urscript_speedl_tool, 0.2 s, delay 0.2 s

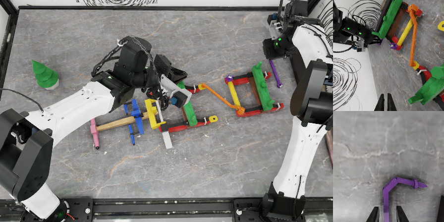R 390 832 542, 3 96 28, 98 -8 17, 22. L 57 681 371, 83 46 30, -29 83 -48, 4. Camera 853, 2 93 36, 100 -2 0

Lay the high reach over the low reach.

speedl(in_tool([0.001, -0.001, -0.002, 0.01, -0.01, 0.01]), a=5) # right
rq_move(212) # right
speedl(in_tool([0.000, 0.000, 0.000, 0.00, 0.00, 0.00]), a=5) # left
rq_move(244) # left
